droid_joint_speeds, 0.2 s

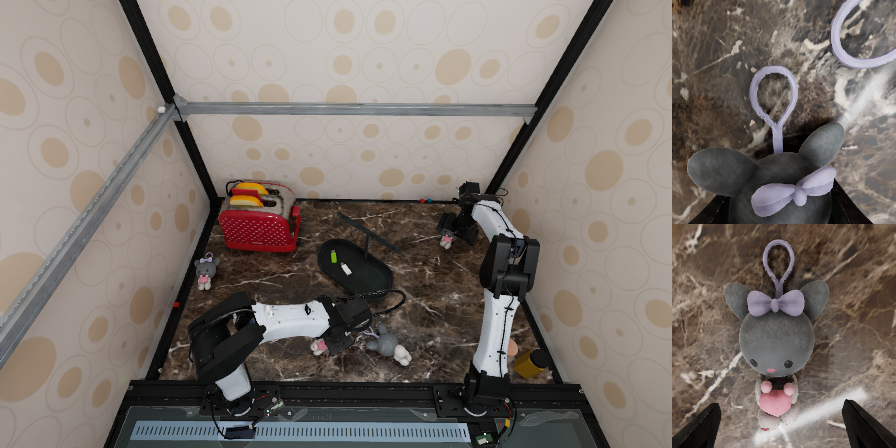R joints -6 133 116 -57 1 25, 514 -369 68, 27 -5 -96, -51 -85 -10, 88. L joints -61 94 51 -39 -9 0, 164 59 25, 21 -5 -98, -86 -49 -16, 57. Camera -139 71 893, 65 -1 -76, 0 -100 2

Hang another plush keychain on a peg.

[-0.04, 0.13, 0.11, 0.06, -0.01, 0.03, 0.06, 0.00, 0.00, 0.00, 0.00, 0.00, 0.00, 0.48]
